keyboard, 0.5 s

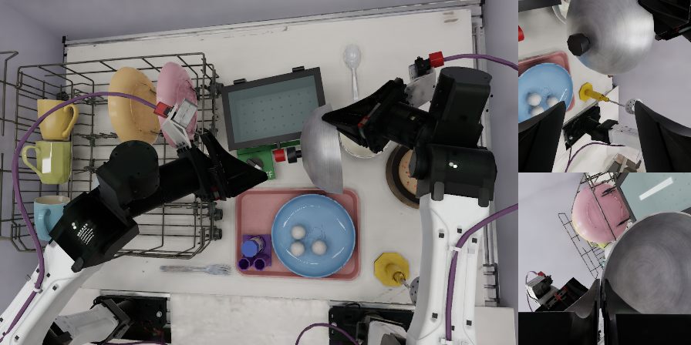R 13 585 141, -72 48 50, 28 86 -42, 3. L -129 561 44, 74 55 39, 61 -79 -3, 71. Camera 876, -19 98 8, 98 19 0

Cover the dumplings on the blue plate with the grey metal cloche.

R> a6 r3 s3 k14 e1 j14 x3 L> r1
